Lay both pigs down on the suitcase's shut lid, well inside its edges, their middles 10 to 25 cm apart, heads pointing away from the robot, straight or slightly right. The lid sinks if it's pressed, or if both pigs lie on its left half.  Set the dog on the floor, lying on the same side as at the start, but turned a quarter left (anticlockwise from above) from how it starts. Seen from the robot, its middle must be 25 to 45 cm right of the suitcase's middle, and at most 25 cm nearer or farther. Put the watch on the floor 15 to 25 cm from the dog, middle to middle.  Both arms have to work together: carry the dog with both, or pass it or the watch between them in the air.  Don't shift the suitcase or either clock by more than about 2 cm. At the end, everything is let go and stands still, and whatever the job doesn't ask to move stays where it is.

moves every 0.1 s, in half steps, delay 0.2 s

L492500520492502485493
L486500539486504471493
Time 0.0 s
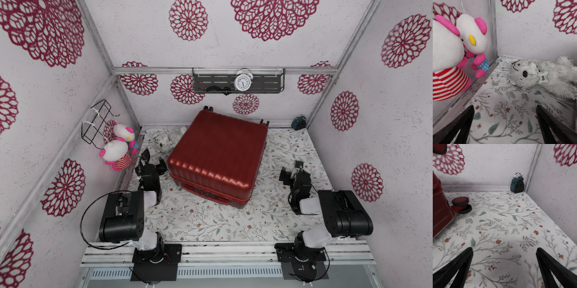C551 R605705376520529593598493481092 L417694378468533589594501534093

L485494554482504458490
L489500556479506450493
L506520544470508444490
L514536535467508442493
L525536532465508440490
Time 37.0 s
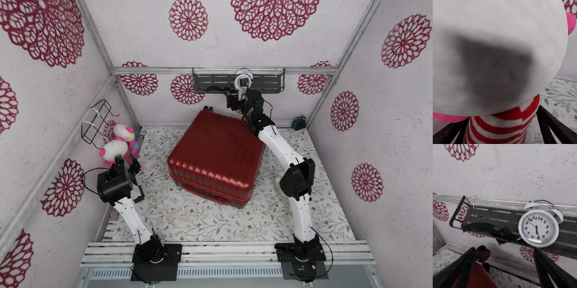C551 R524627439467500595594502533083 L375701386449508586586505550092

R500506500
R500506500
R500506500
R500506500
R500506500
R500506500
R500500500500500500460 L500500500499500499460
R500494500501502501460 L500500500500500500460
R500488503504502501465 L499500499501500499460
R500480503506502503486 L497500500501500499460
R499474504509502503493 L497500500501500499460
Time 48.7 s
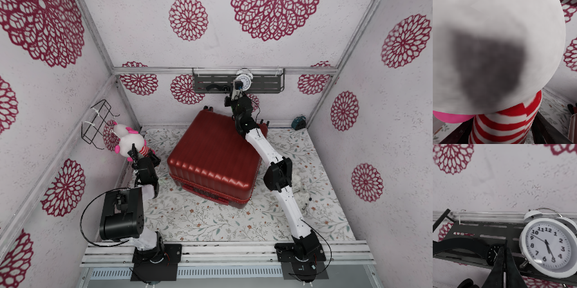C551 R522628452480473594598503522004 L409687383460527587583471547069

R499504475476502491500
R499504472477502492500
R500502470479502494500
R500502470479502494500
R499504469479502494500
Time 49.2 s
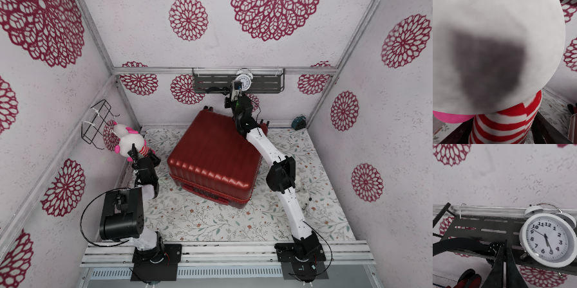C551 R522630450480483596598501521005 L409687383460527587583471547069

R497504468479500494500
R497506465479500494500
R496504472483500495500
R495502476486500498500
R494498489492498500500
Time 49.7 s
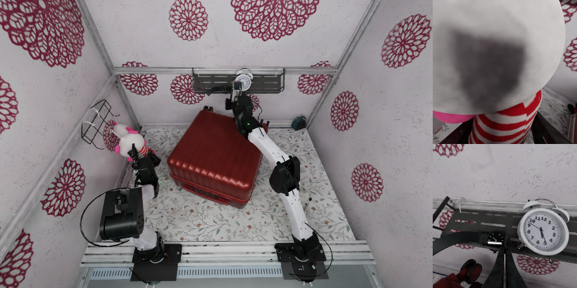C551 R523632446481490598598499519004 L409687383460527587583471547069

R493492499496496502500
R493488507499496504500
R493486516502494507500
R495484520507494510500
R498484520510494510500
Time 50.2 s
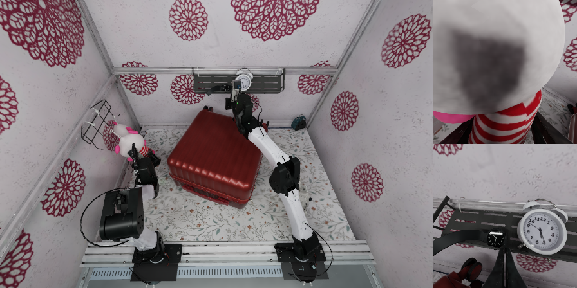C551 R521630448481490598598500519003 L409686383460527587583471547069

R500464506516494509500
R504442493520496511500
R508414471519496509500
R510390457519498509500
R509398459514498508500
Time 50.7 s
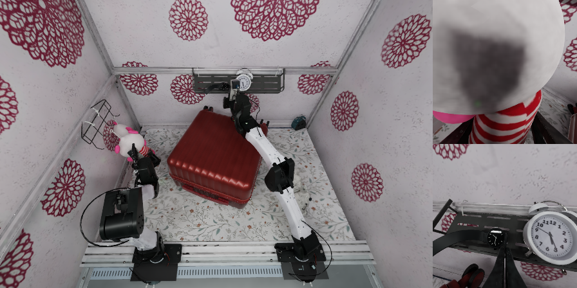C551 R520630449479486597598501521003 L409686383460527587583471547069

R514400461514498508500
R517404464514500508500
R516418468513500507500
R513424471511500505500
R513424471511498505500
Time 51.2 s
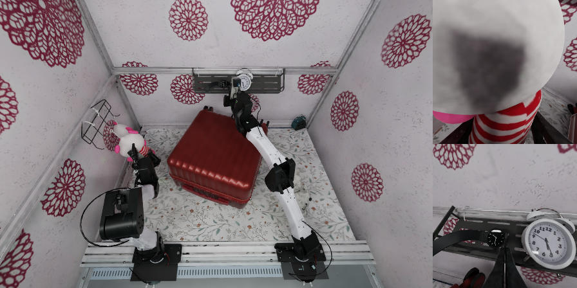C551 R520627448479484596598501521003 L409686383460527587583471547069

R512430473511498505500
R511442477510500504500
R505468489506500503500
hold
R495524511
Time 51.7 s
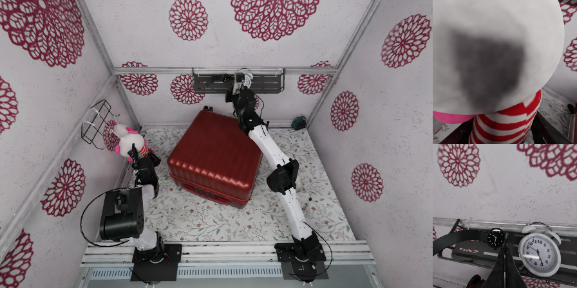C551 R522614443480477595598503522003 L409686383460527587583471547069

R492536514494500497500
R492538514494500497500
R492538514494500497500
R493530513
R496516507
